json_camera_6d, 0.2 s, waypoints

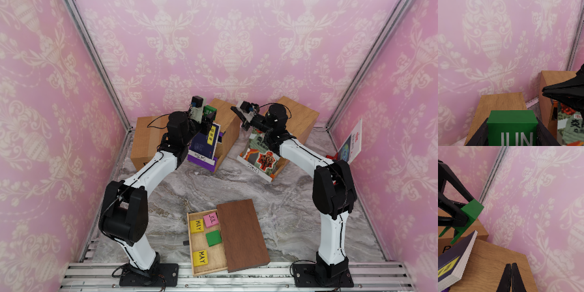R 59 -149 851, -81 -49 33, 53 -85 5, 0. L -38 -136 825, 54 -64 55, 84 44 -31, 46. Camera 885, 0 -63 -77
{"right": {"position": [0.059, -0.149, 0.851], "rotation": [-0.253, -0.215, -0.943, 0.530, -0.847, 0.051], "gripper": 0.000}, "left": {"position": [-0.038, -0.136, 0.825], "rotation": [0.046, -0.628, -0.777, 0.843, 0.442, -0.307], "gripper": 0.046}}

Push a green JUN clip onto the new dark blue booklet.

{"right": {"position": [0.041, -0.146, 0.857], "rotation": [-0.245, -0.198, -0.949, 0.467, -0.882, 0.063], "gripper": 0.000}, "left": {"position": [-0.046, -0.164, 0.821], "rotation": [-0.054, -0.531, -0.846, 0.873, 0.386, -0.298], "gripper": 0.000}}
